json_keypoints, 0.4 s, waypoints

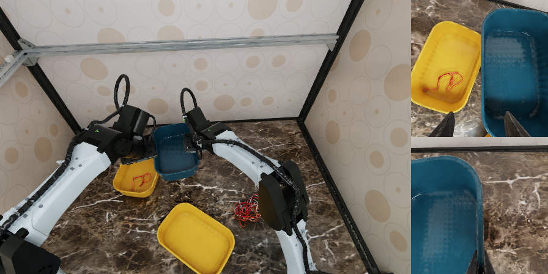R 493 -18 159, 58 22 -78, 15 -98 -16, 4. L 401 142 241, 54 -5 -84, 15 -98 15, 53. Camera -42 -36 808, 65 -3 -76, -6 -100 -1
{"right": {"points": [423.8, -44.1, 252.8, 491.6, -5.9, 160.6, 495.3, -29.6, 156.7]}, "left": {"points": [336.6, 147.1, 341.8, 406.4, 106.0, 246.2, 395.5, 177.0, 235.2]}}

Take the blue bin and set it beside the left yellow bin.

{"right": {"points": [423.8, -45.7, 261.7, 494.1, -10.1, 170.7, 496.9, -29.6, 167.4]}, "left": {"points": [335.1, 146.5, 344.8, 403.6, 105.7, 248.2, 392.6, 175.5, 237.4]}}
